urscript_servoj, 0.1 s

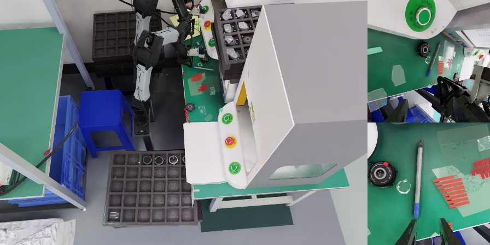R joints 56 111 77 -47 25 65, 276 117 57, 43 -13 -89, -20 -98 5, 31. L joints 44 105 78 -78 45 29, 287 268 131, 35 -64 -69, 20 -66 72, 58. Camera 152 -873 1353, 4 44 -90, 100 -8 0
servoj([0.9773, 1.9360, 1.3396, -0.8280, 0.4438, 1.1313]) # right
rq_move(170) # right
servoj([0.7665, 1.8317, 1.3572, -1.3616, 0.7858, 0.5144]) # left
rq_move(94) # left

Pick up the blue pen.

servoj([0.9721, 1.9821, 1.3796, -0.7941, 0.4831, 1.1662]) # right
rq_move(172) # right
servoj([0.8007, 1.9326, 1.4000, -1.4096, 0.8848, 0.5883]) # left
rq_move(96) # left
